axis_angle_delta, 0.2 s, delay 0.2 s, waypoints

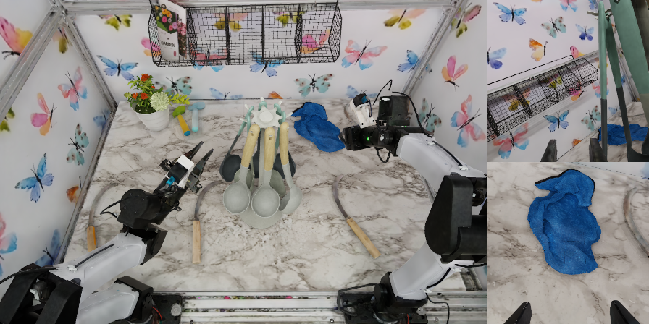R 461 -288 148, 66 20 -73, 28 -96 -1, 62. L 294 131 305, 72 -61 33, -49 -78 -38, 22. Camera -106 31 835, 56 1 -83, 0 -100 -2

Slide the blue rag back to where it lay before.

done
